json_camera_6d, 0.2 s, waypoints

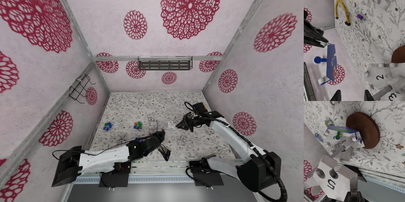R 183 180 653, -73 40 55, 56 81 16, 8. L 72 223 626, 62 -22 76, -44 70 56, 29. Camera 799, 0 -64 -77
{"right": {"position": [0.183, 0.180, 0.653], "rotation": [0.382, -0.429, 0.819, 0.563, 0.810, 0.162], "gripper": 0.008}, "left": {"position": [0.072, 0.223, 0.626], "rotation": [0.654, 0.677, -0.337, -0.440, 0.703, 0.559], "gripper": 0.029}}

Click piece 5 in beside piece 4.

{"right": {"position": [0.183, 0.180, 0.653], "rotation": [0.381, -0.430, 0.819, 0.564, 0.810, 0.163], "gripper": 0.000}, "left": {"position": [0.074, 0.217, 0.623], "rotation": [0.665, 0.670, -0.330, -0.418, 0.700, 0.580], "gripper": 0.030}}
